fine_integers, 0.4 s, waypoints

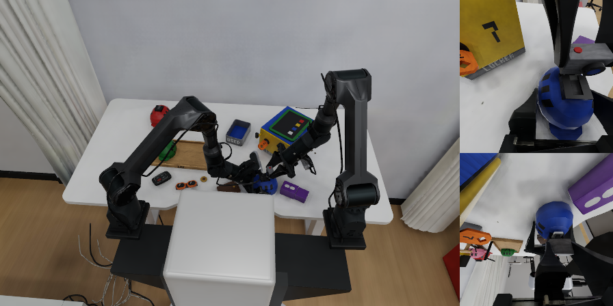R 243 -125 89, -13 62 -77, -98 -22 -1, 37. L 236 -95 20, 16 -75 -64, -98 -22 0, 87. Camera -478 -11 983, 67 3 -74, 5 -100 0
24293,-12479,8850,-20372,16276,7186,3745,23606,-9495,1994,19108,-15321,8851,8662

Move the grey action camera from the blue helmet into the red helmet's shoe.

24569,-14155,8776,-20473,16249,7076,0,23606,-9495,1994,19108,-15321,8851,4548
